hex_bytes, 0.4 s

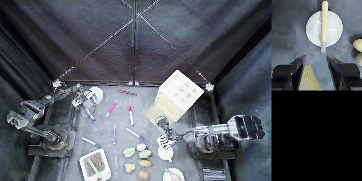R 219 1046 166, -1 100 0, -91 0 -42, 41. L -295 1060 405, 17 97 -19, 77 -1 64, 43. Camera 1134, 2 90 44, 100 -3 0

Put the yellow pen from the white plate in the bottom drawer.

8F086C87C8007FD80A5407FC8007FC8087FF7FE54A
